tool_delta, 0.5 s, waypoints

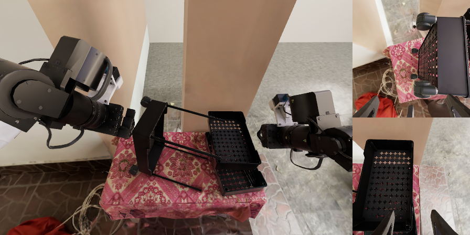R 293 418 325, -1 75 66, 100 -1 2, 51. L -163 316 289, 7 83 56, 97 6 -22, 95. Camera 625, 0 72 69, 100 0 0

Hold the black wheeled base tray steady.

R508464564498513503499 L534557522501513506500
